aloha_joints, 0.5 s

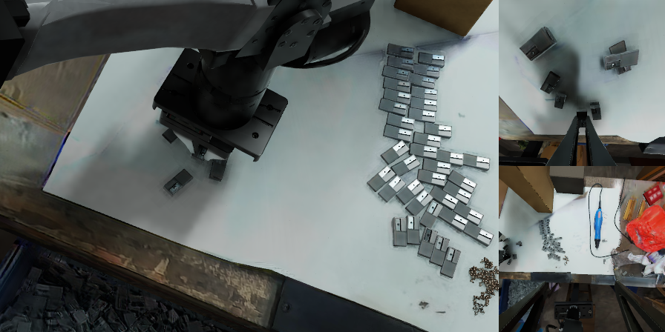R joints -12 77 98 -84 -5 -11, 274 -354 312, 46 -1 -89, -1 -100 1, 93. L joints -43 130 103 -69 0 -35, 302 30 30, -7 7 -100, -14 -99 -6, 11. Camera 1 -1 699, 41 -2 -91, 29 -95 15
[-0.753, 2.268, 1.800, -1.197, -0.003, -0.610, 0.12, -0.212, 1.346, 1.715, -1.468, -0.089, -0.184, 1.00]

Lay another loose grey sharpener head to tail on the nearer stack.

[-0.793, 2.201, 1.756, -1.133, -0.003, -0.846, 0.00, -0.212, 1.346, 1.715, -1.468, -0.089, -0.184, 1.00]
